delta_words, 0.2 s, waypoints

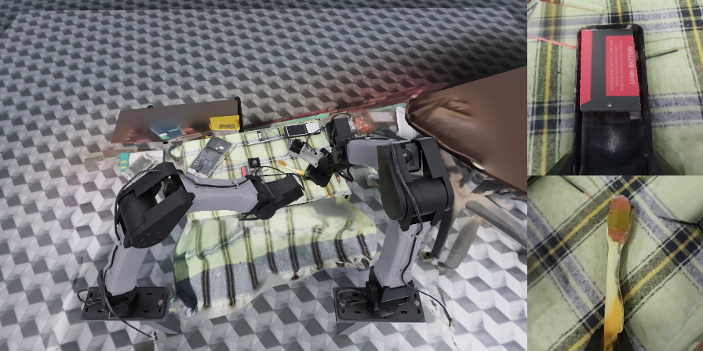R 114 830 525, -47 85 24, 47 1 88, 11. L -44 830 456, -16 78 61, 98 6 18, 53. Camera 846, -2 85 53, 100 2 0

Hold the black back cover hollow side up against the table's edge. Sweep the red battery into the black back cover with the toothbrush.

R near 1 tipaway 0 close 11 L right 14 down 1 away 3 cw 1 tipright 3 close 15
